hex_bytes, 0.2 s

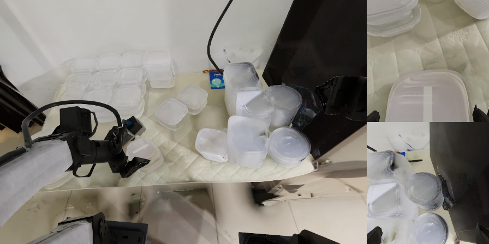R 306 271 254, 4 58 81, 100 2 -6, 92. L -148 510 253, 59 71 38, 55 -2 -83, 91. Camera 568, -2 82 57, 100 2 0

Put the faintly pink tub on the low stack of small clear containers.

8008008008008008000008037FD8007FD7FF807000
